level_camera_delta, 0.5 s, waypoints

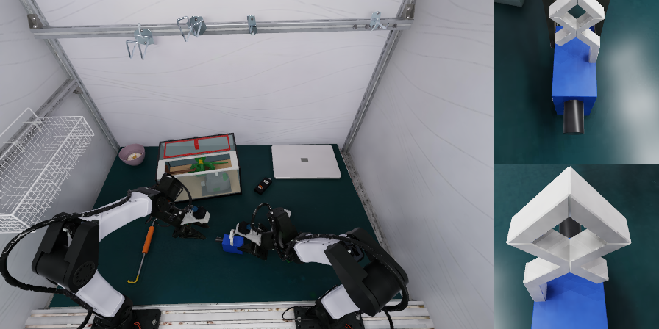R -34 800 351, -83 53 16, 19 -1 98, 36. L -164 756 373, 75 65 -14, -18 -1 -98, 38. Camera 856, -1 74 67, 100 2 0

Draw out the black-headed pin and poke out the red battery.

R501502496498499500490 L500500500500500500501
